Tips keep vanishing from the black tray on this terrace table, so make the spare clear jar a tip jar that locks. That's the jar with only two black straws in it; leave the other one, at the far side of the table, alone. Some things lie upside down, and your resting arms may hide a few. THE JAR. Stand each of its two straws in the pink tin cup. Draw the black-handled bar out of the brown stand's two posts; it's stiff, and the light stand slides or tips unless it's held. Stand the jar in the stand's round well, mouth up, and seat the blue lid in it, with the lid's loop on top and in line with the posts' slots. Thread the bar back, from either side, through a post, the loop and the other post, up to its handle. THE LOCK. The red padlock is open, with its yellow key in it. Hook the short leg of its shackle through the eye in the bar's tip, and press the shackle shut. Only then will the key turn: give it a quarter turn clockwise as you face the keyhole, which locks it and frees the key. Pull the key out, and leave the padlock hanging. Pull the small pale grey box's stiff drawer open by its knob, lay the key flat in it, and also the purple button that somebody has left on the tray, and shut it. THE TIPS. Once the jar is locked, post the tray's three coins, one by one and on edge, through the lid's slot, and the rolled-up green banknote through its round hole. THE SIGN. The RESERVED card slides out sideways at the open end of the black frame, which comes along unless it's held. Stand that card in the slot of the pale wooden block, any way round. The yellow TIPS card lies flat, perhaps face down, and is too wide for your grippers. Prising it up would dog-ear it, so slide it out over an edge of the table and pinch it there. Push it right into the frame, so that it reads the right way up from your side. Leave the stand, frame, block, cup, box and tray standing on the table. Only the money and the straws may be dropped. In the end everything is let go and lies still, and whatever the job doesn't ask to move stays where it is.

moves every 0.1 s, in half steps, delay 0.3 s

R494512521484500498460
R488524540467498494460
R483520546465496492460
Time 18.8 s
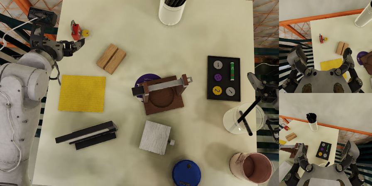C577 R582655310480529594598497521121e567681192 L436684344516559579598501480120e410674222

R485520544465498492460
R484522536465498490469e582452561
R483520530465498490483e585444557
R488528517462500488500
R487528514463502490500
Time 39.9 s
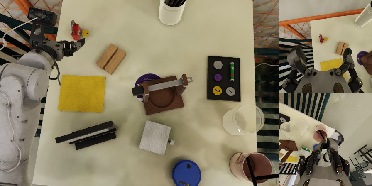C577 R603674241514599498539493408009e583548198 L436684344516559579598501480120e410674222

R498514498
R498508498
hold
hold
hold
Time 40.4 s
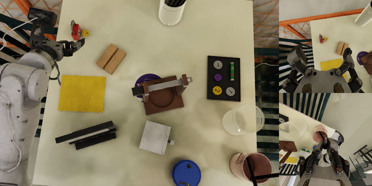C577 R602677241514599498539493408009e585549199 L436684344516559579598501480120e410674222

hold
hold
hold
R500500500500500500527
R500500500500500500528
R500500500500500500519
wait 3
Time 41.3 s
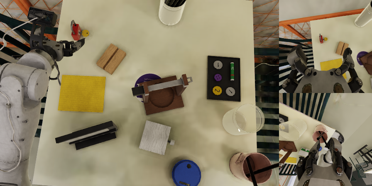C577 R602678241514599498539493408032e585549200 L436684344516559579598501480120e410674222

hold
R496472500
R494446501
R483446514496490502500
R470462520491482505500
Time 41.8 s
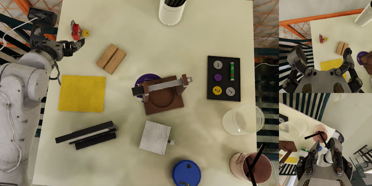C577 R602677240513599497539492408035e585549199 L436684344516559579598501480120e410674222

R454478523487476506540
R440488521483472508540
R457494515489480505540e482494534
R457496513492482503540e477494531
R443496509489478505540
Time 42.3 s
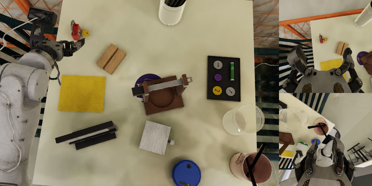C577 R593668243508599490551487415058e579546199 L436684344516559579598501480120e410674222

R442498507489478507526
R444502506491480507510
R436506507491478507500
R436508505491478507500
R438516501493478507500e483504542
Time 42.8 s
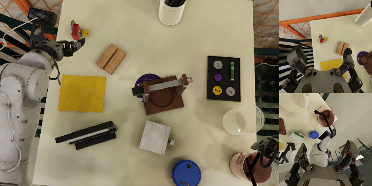C577 R579668245504598482566484426119e575545207 L436684344516559579598501480120e410674222

R436522499493478509500e485506548
R435526497491478509500
R439536495493480509500
R443544496497482506500
R447546490495482507500
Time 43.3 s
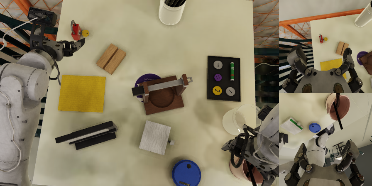C577 R563671246501597476579485441119e573547217 L436684344516559579598501480120e410674222

R452552487495482509500
R458558487497484508500
R460560486499486506500
R466562486499488506500
R472566483499488506500
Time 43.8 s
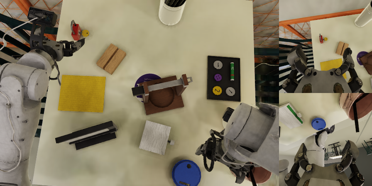C577 R550683244498596473588489455119e572553231 L436684344516559579598501480120e410674222

R476568485498488504500
R480568482500490504500e504562556
R484568482503490506500e508566551
R484562480501492506500
R488542487498494502500
